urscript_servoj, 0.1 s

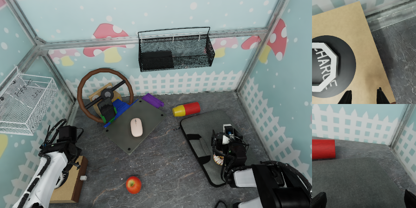R joints -1 88 12 67 6 -9, 366 -333 117, 98 -13 -17, -10 -98 18, 92. L joints 8 76 54 -51 -26 -56, 255 419 123, 19 47 -86, 93 -36 1, 30. Camera -50 1 861, 64 0 -77, -4 -100 -3
servoj([-0.0239, 1.5417, 0.2053, 1.1651, 0.1117, -0.1569]) # right
rq_move(0) # right
servoj([0.1374, 1.3187, 0.9373, -0.8902, -0.4558, -0.9725]) # left
rq_move(171) # left

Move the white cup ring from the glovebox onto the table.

servoj([0.2125, 1.2611, 0.8846, -0.8552, -0.4238, -0.8552]) # left
rq_move(173) # left
